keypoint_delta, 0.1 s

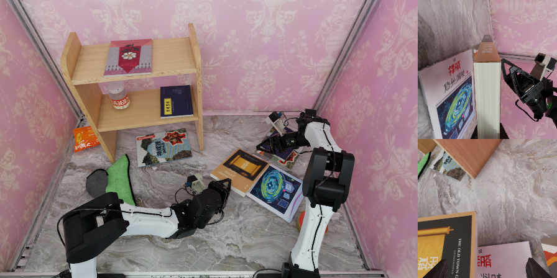R 215 756 586, -78 58 25, 57 47 68, 67. L 68 748 414, 52 29 80, 15 -96 25, 15. Camera 877, 0 78 63, 100 0 0

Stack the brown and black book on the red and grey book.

R498498514511519508521523481 L490470490470526508472498514
